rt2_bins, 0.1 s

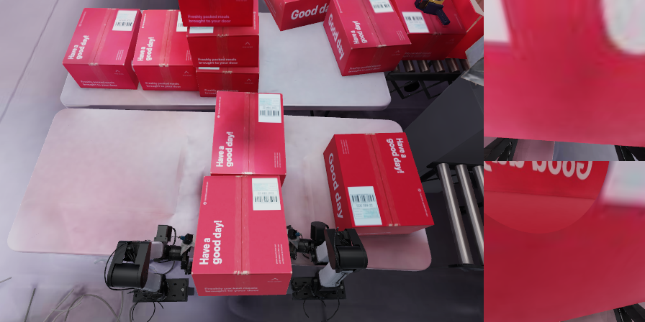R 174 -146 38, 17 96 -24, 95 -22 -22, 94. L 125 138 54, -5 -97 -22, -91 -4 41, 95. Camera -17 0 1248, 42 -1 -91, -1 -100 1

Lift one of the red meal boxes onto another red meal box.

0 128 128 128 128 128 128 0 129 128 127 129 127 128 0
